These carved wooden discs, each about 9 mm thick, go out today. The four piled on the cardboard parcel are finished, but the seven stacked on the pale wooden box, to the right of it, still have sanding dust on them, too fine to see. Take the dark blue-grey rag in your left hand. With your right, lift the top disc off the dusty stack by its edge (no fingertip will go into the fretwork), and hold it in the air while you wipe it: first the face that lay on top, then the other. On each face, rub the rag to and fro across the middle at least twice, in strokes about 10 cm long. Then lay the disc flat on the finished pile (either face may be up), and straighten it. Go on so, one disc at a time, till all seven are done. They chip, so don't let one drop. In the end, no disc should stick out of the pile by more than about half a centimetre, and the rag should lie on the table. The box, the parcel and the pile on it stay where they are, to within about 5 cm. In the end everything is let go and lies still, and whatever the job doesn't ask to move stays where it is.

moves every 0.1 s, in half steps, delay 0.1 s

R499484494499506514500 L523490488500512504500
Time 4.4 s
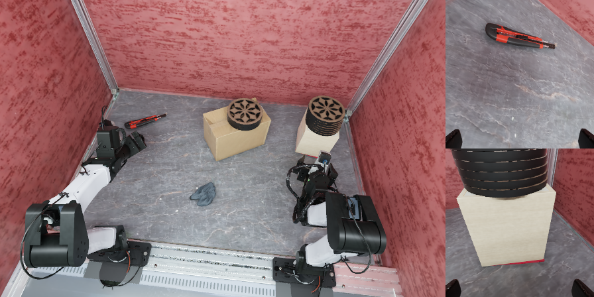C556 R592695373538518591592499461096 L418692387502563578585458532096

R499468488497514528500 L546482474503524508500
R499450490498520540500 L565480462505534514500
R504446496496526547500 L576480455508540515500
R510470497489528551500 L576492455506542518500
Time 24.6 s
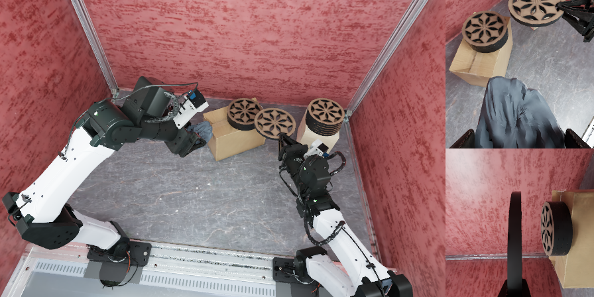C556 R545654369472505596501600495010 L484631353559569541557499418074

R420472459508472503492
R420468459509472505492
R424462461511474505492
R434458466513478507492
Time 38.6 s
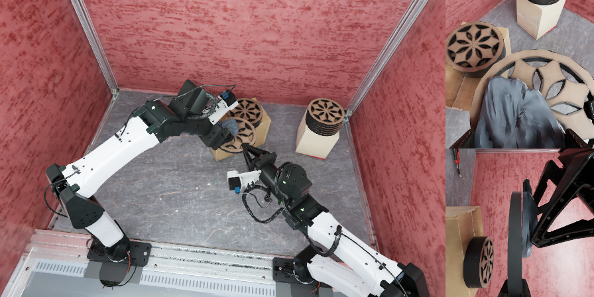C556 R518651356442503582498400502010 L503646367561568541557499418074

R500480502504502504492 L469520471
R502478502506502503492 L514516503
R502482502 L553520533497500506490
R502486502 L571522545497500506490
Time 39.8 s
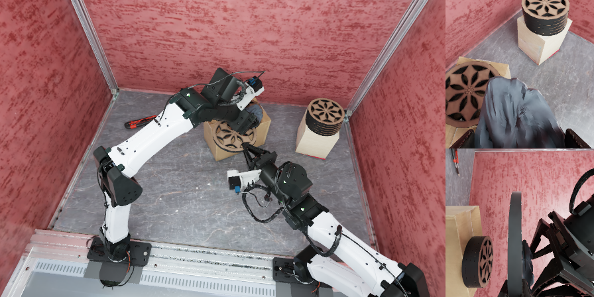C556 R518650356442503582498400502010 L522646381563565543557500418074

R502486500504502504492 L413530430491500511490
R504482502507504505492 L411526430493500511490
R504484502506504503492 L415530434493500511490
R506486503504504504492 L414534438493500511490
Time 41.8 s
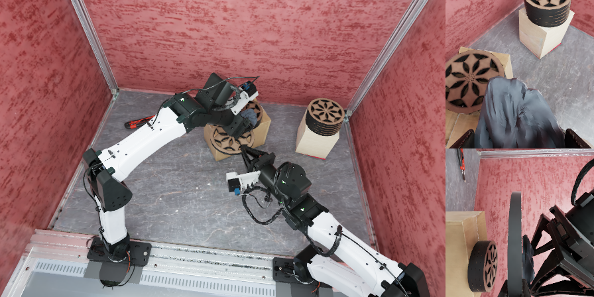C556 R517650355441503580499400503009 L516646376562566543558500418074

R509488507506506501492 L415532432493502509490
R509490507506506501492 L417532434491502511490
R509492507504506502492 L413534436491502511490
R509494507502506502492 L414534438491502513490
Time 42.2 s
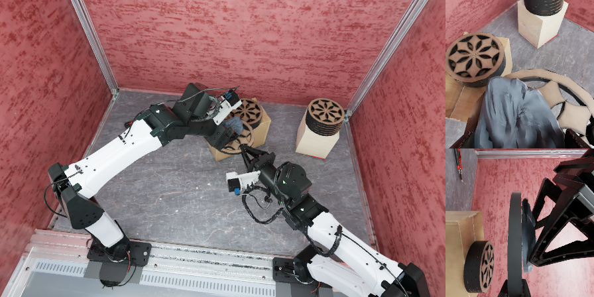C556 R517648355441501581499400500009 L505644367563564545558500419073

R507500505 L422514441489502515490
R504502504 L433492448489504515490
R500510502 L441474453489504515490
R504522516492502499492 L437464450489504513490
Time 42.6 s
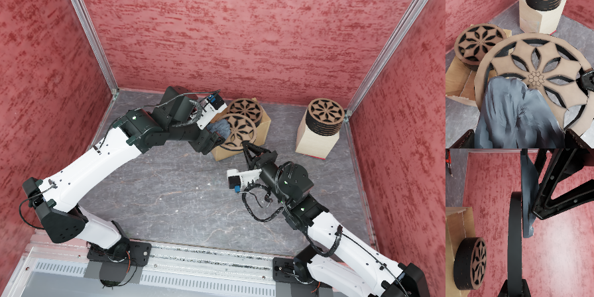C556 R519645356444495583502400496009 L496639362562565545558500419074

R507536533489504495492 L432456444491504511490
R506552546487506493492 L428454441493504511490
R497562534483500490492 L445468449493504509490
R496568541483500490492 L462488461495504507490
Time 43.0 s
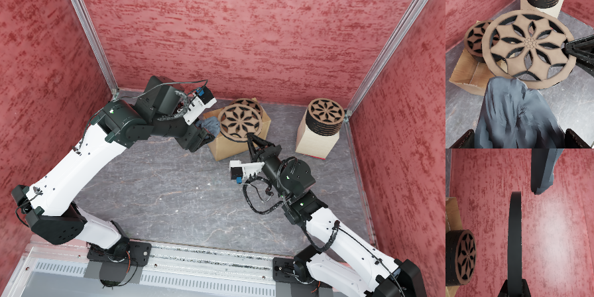C556 R522643362450492586504400493009 L488630357561566544559500419074

R501568552485502491492 L477508472493504507490
R505574568485506491492 L486516481495504507490
R505580572483506492492 L489512485497504506490
R505576568485506491492 L491510487496504504490
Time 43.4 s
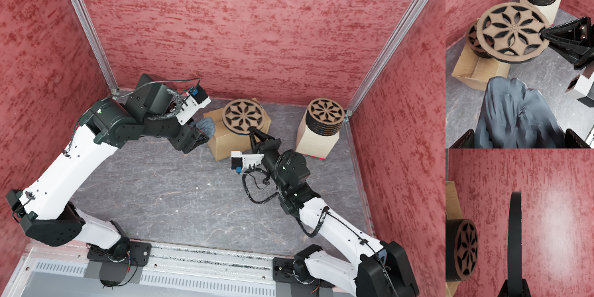C556 R525648373456494590503400494009 L486630355560568543559499419074

R504570566487506493492 L491510487496504504490
R504576564487506493492 L493508489
R506582564487506493492 L495504490
R502572542485504493492 L497504494
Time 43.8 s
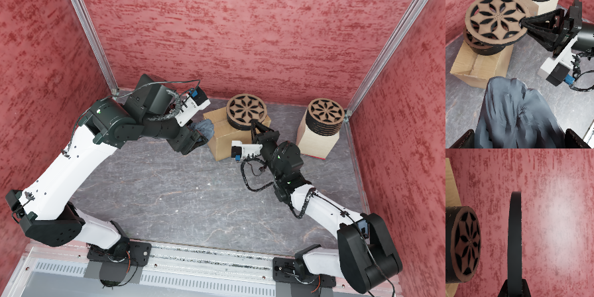C556 R528653384462493592502400494009 L485630354560569541558499418074

R501574536485504493492 L500504498
R501572530487502493492 L500506500
R501580534485504493492 L500504502
R500582524483502492492 L502502502
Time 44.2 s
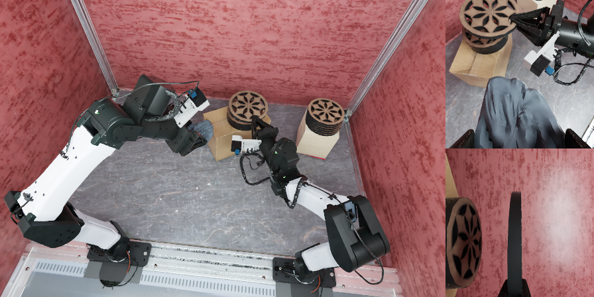C556 R530657390467492594503400492009 L485631353559570540557499418074

R495578513483500492492 L502500502
R495572507483496494492
R495576507483496492492
R495584507481496492492
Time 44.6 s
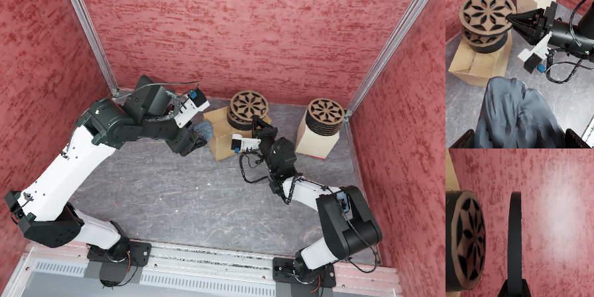C556 R531659393469490594503400491009 L485631353559570540557499418074

R490586505479494492492
R490588503479494490492
R490588501477494490492
R490588499477492490492
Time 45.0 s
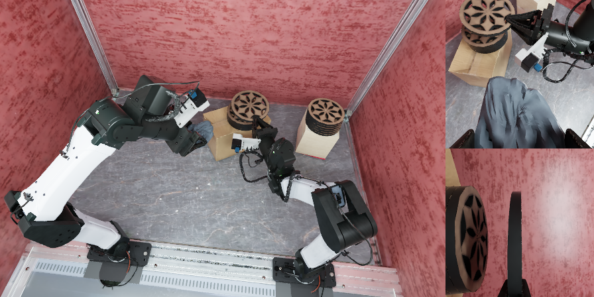C556 R531661394469489595503401490009 L485631353559570540557499418074

R490586497477492490492
R489582495477492490492
R487582493475492490492
R485582491475492490492
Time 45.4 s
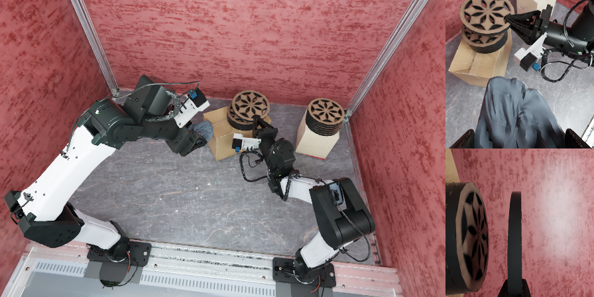C556 R532661395470488595504401489009 L485631353559570540557499418074

R485582491475492490492
R485582491475492490492
R487580491475492490492
R489566493479494490492
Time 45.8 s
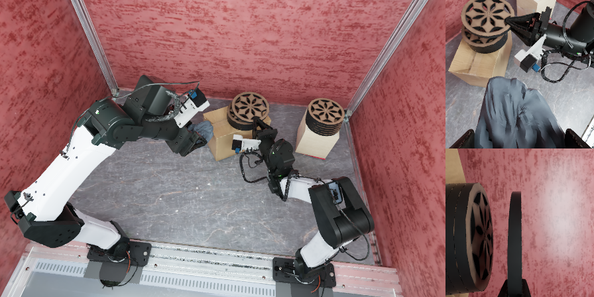C556 R531666395469492595502400493009 L485631353559570540557499418074

R492546497483496494492
R496526498489498495492
R498514500
R500506500
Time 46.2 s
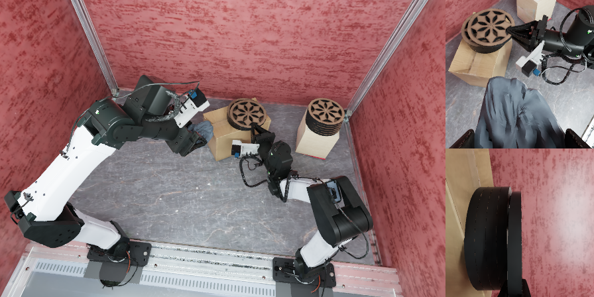C556 R530671394467500594500400500009 L485631353559570540557499418074

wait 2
R502504500
R502506500
R500506500500500500538
R500506500500500500538
R500506500500500500528
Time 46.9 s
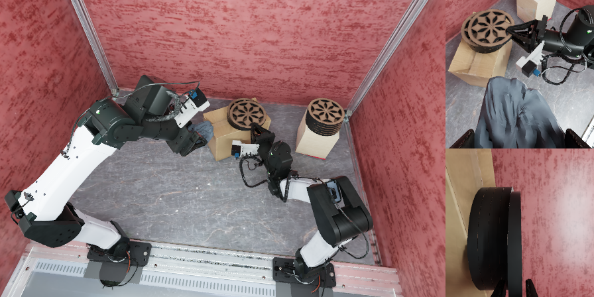C556 R530671394467500594500400500046 L485631353559570540557499418074

R500508500
R505520491487500495500
R508530481475500490500
R511528471469500489500
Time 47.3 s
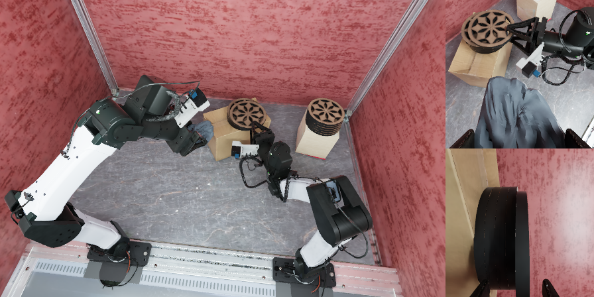C556 R531674394467505594498400505046 L485631353559570540557499418074

R514516462469500489500
R515510464473500491500
R515514464475500490500
R510508475483500494500
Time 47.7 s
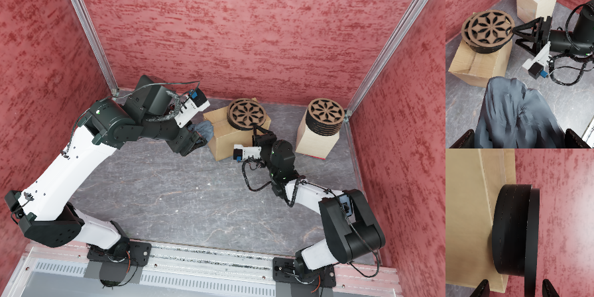C556 R532674389468517593494401516046 L485631353559570540557499418074

R506494483494500497500
R503486492500500500462
R501480494504500502462
R500478500508500501480
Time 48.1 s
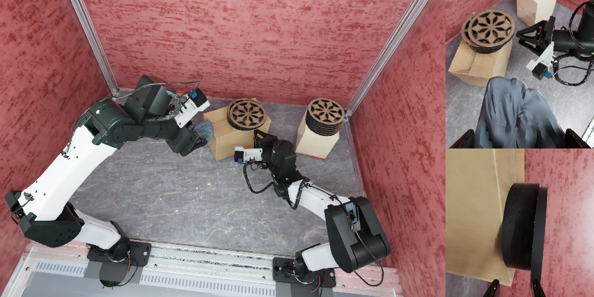C556 R533675387468520592493402519007 L485631353559570540557499418074

R499476506510500503500
R501478506510500503500
R498480504508500503500
R497478510515500505500
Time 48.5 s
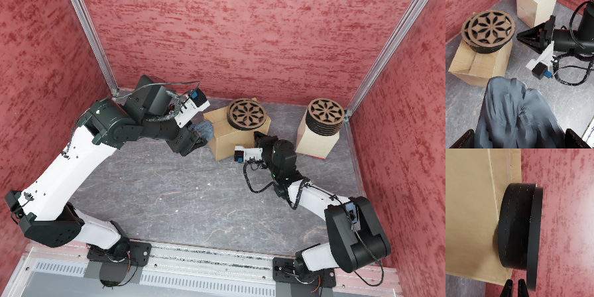C556 R533673388468518593493402517007 L485631353559570540557499418074

R494474519519500506500
R492476523523500508500
R492474525525500508500
R492470523527500509500
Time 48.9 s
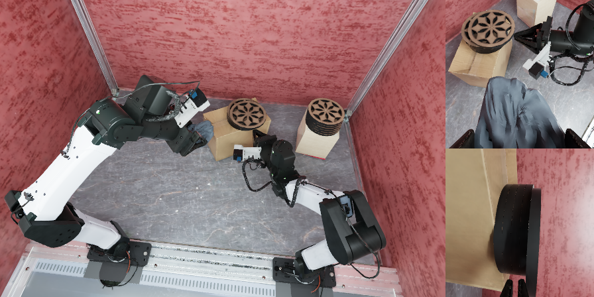C556 R532674390467513594495401512007 L485631353559570540557499418074

R492468523529500509500
R494466521531500509500
R494466517531500511500
R495462515531500511500
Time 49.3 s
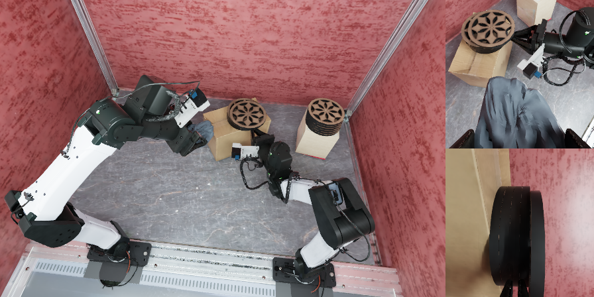C556 R531675394467504594498400504007 L485631353559570540557499418074

R497462510533500511500
R499462508533500511500
R499464506533500511500
R500468502523500508500
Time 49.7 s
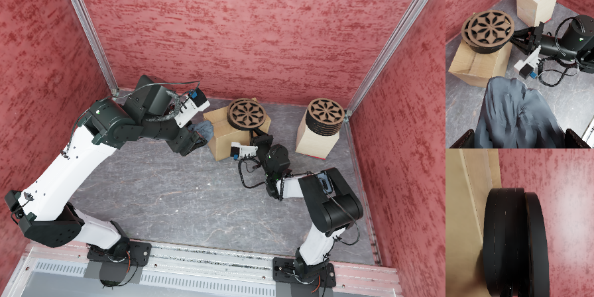C556 R530675396467494594502400494007 L485631353559570541557499418074

R500472500515500505500
R503474492500500500500
R505482487489500495500
R506484481481500492500
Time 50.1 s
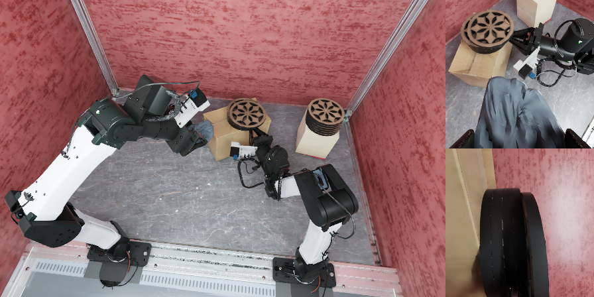C556 R530674396467493594502400493007 L485631353559569541557499418074

R508488479475500490500
R509486473479500492500
R511484469483500494500
R534478473480506496540
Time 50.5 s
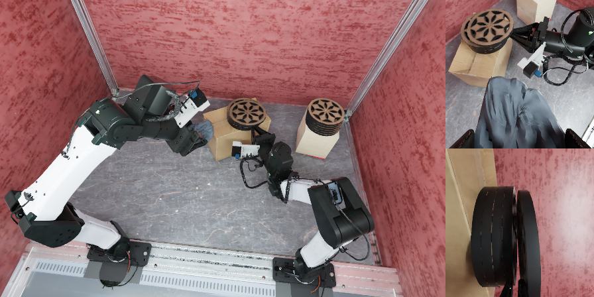C556 R531671392467502594499400502007 L485631353559569541557499418074

R556474479474512497540
R577476491468518499540
R586480500464520499540
R583490506460520502540
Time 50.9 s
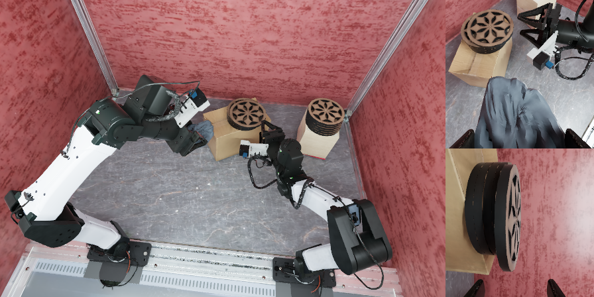C556 R542666390475513596497401513074 L485631353559569541557499418074

R581498504458518502523
R581502502456518502508
R581498502458518502500
R580496500458518502500
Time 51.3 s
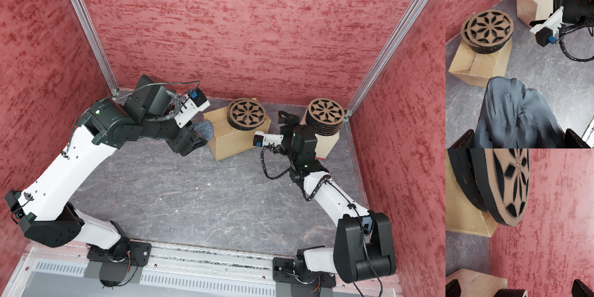C556 R556665393486531594499405531096 L485631353559569541557499418074

R580496498460518502500
R578506501458518504500
R578516501456518502500
R578520499454518502500
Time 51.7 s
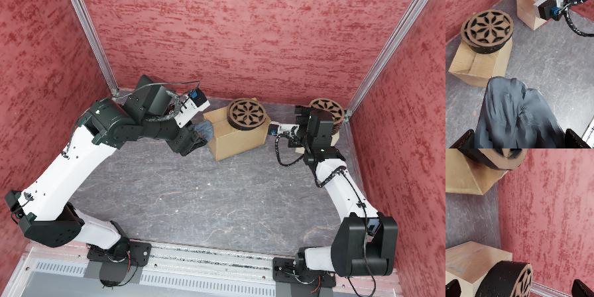C556 R569662395496546589503411546096 L485631353559569541557499418074

R578516497456518502500
R578512497456518502500
R576514495458516502500
R551514489466510501500
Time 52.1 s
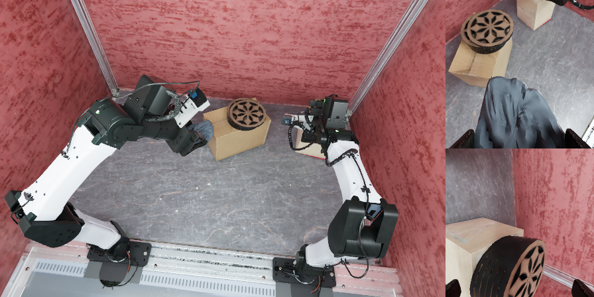C556 R583662398505561579510421560096 L485631353559569541557499418074

R545518486468510501500
R541516484470510499500
R547508491472510499500
R539506488478510498500
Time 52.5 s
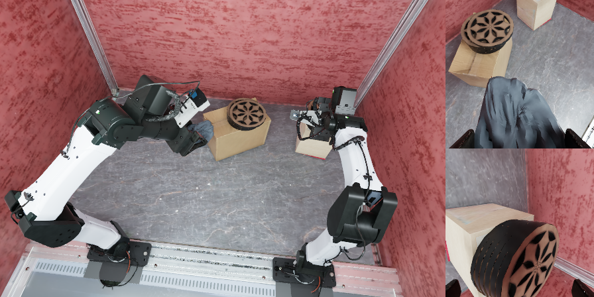C556 R590664399508570571513429569096 L485631353559569541557499418074

R533510485480508498500
R527512483482508498500
R529510489482508498500
R529508491484508498500
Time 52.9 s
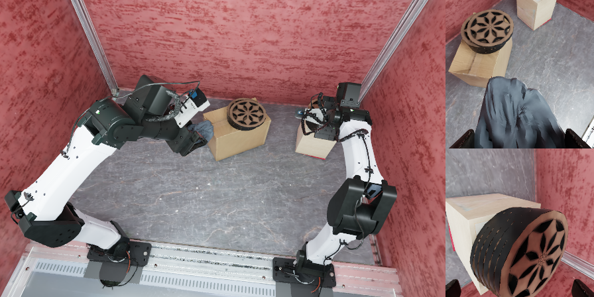C556 R594666399511575565516434573096 L485631353559569541557499418074

R527506491486506497500
R525506488486506497500
R525506488486506497500
R523504490488506497500
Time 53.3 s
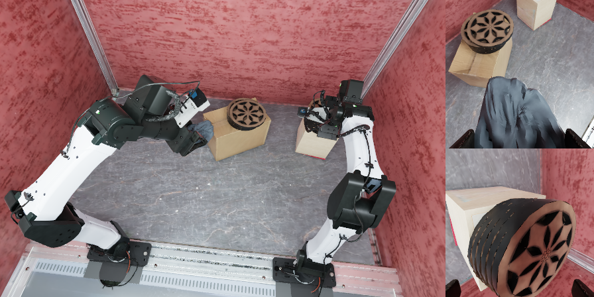C556 R597667399513578561518437576096 L485631353559569541557499418074

R517502488490504499500
R511500487492502499500
R509498487492502499500
R507496489494502499500
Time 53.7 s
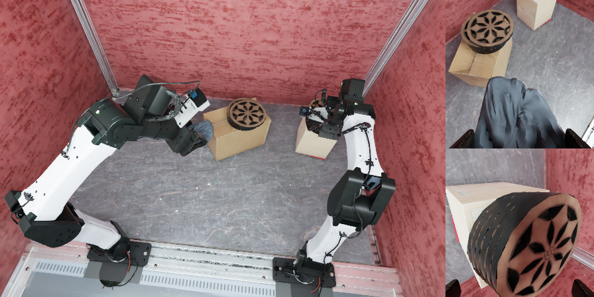C556 R598668399513579559518439577096 L485631353559569541557499418074

R507496489
R507498489
R505502491
R502500496
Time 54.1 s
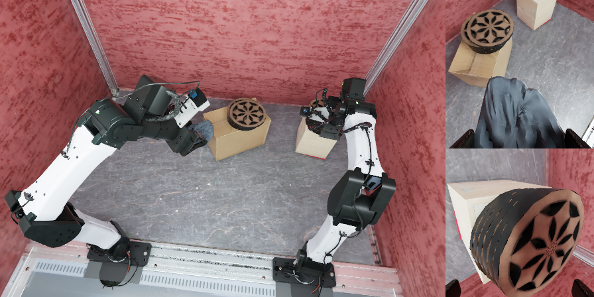C556 R599667398514581558519441578096 L485631353559569541557499418074

hold
hold
R500508502504500500500
R498516504
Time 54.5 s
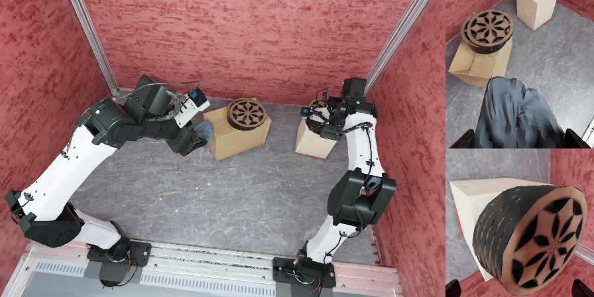C556 R599667398514581557519441579096 L485631353559569541557499418074

R498520504506500499500
R500520504508500497500
R500512504512500497500
R501504506514500497500
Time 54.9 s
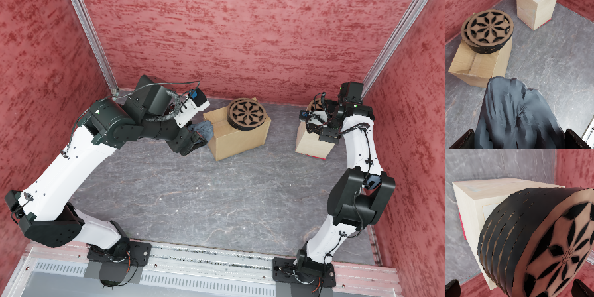C556 R599674398514582556519443580096 L485631353559569541557499418074

R499494506516500496500
R499482506516500496500
R498478504514498497500
R498476502514498497500
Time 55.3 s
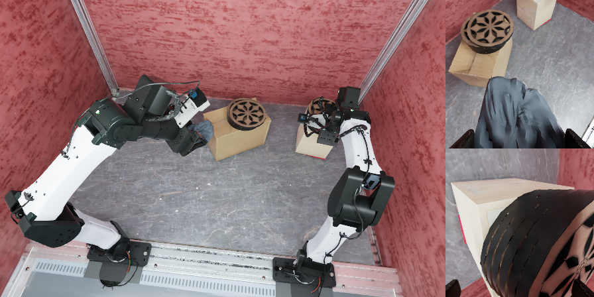C556 R599675398515580558519441578096 L485631353559569541557499418074

R496478500512500499500
R496480498510500499500
R498482498508500499500
R498484500508500499500
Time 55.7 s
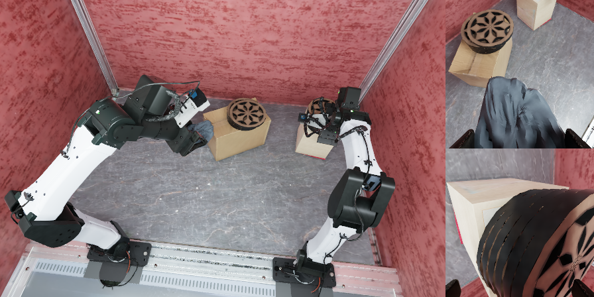C556 R599674398515579560518438577096 L485631353559569541557499418074

R498490500
hold
hold
hold
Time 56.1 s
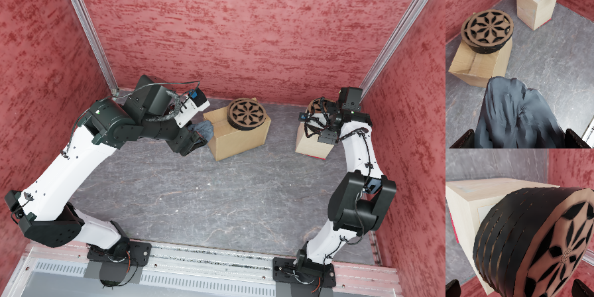C556 R599672398516577562517436575096 L485631353559569541557499418074

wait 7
R475480488504496502500
R450458477508494501500
R429450471520484502500
R413450474530476503500
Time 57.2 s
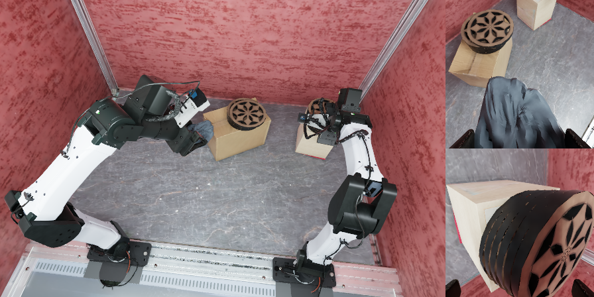C556 R594669395514575565516434573096 L485631353559569541557499418074

R412468480537470505500
R413476494543468504500
R410476503547466504460
R406470507551464503460
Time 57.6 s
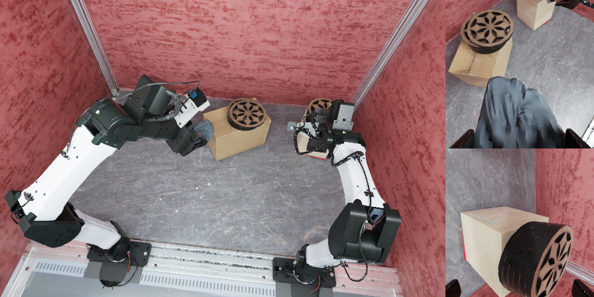C556 R581669389501565576509424565078 L485631353559569541557499418074

R407464511555464503460
R407462511557464503460
R406462509556464501461
R406460509558464500480
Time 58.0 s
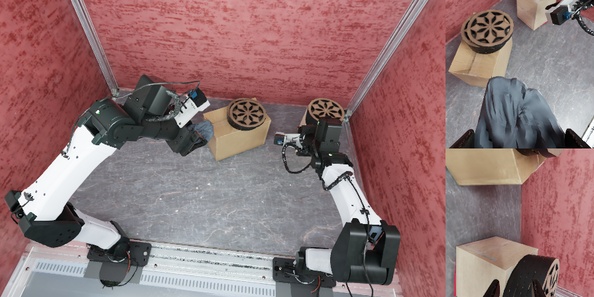C556 R566670386485549586502413549013 L485631353559569541557499418074

R406458507560464502500
R408460505560464502500
R408462503562466502500
R410460503563466504500
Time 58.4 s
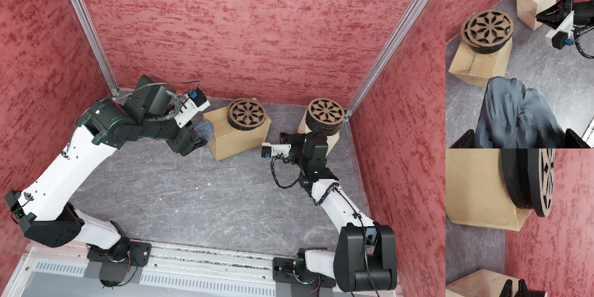C556 R552672384468529590497405530007 L485631353559569541557499418074

R434460508551476503500
R449470509536486501500
R456474506530494499500
R456490502522496498500
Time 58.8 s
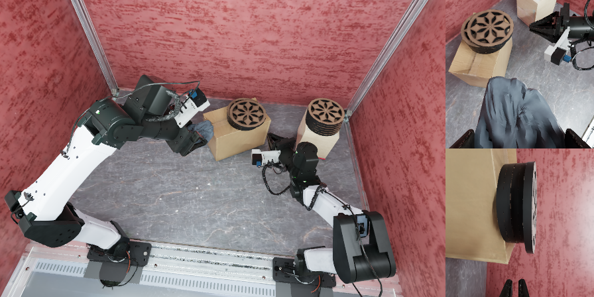C556 R541671384457513589497401513007 L485631353559569541557499418074

R472504505514500499500
R488498519510504499500
R495490529510506499500
R493488533510506497500
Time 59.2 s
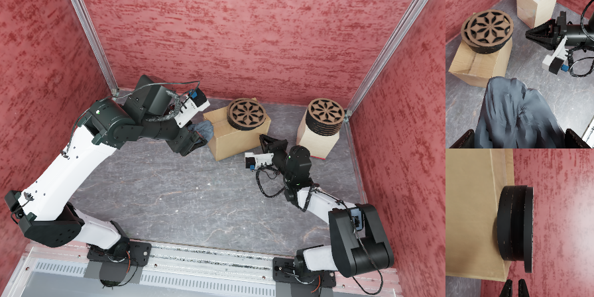C556 R537674384455512588497401512007 L485631353559569541557499418074

R495480529510506499500
R495470531512506499500
R495470533512506499500
R493474535512504499500
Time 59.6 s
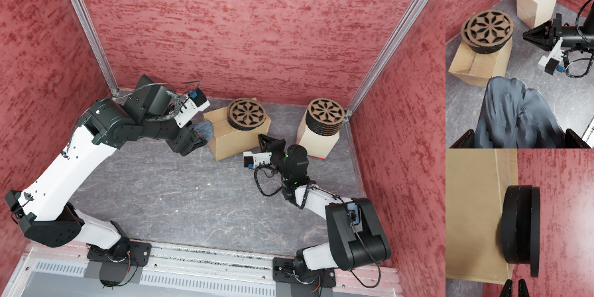C556 R536674386456512589497401512007 L485631353559569541557499418074

R491478535510504499500
R493478531510504499500
R494474525510504499500
R498476520510504499500
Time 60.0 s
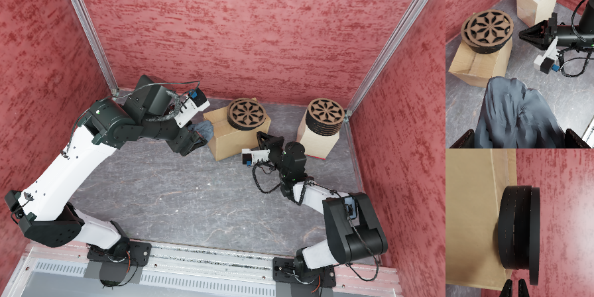C556 R535674388456512589497401512007 L485631353559569541557499418074

R500478518510504499500
R500478518510504499500
R500478518510504499500
R500480516510504499500
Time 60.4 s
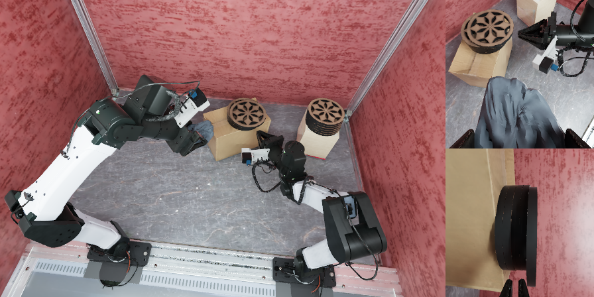C556 R535673389456511589497401511007 L485631353559569541557499418074

R499486510506502499500
R500492504
hold
hold
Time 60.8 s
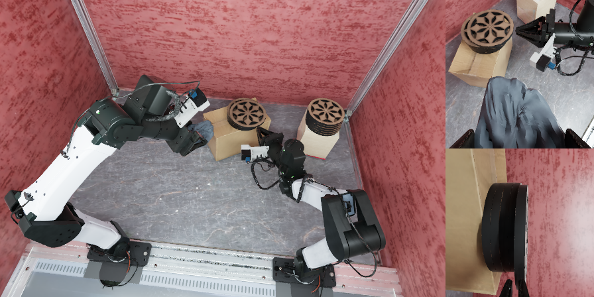C556 R535671390457509590496400508007 L485631353559569541557499418074

hold
R497498506
R493498513
R492498517
R490506519
R492508519
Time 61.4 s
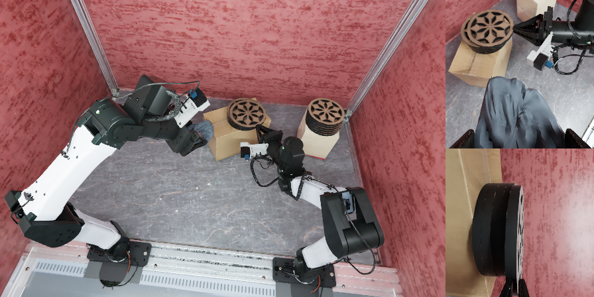C556 R534670393457507590497400506007 L485631353559569541557499418074

R490510519
R490508517
R490508517
R493508513
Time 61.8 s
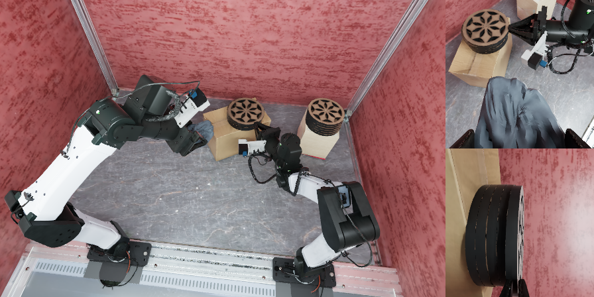C556 R533670396457507590497400506007 L485631353559569541557499418074

R497510506
R505516489
R510520477
R515514464
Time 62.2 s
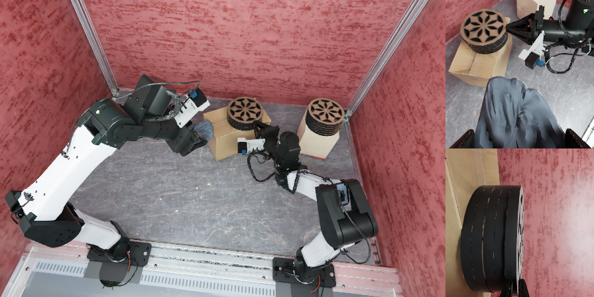C556 R532670397457507590497400506007 L485631353559569541557499418074

R520506456
R514492462
R513468465
R513462465
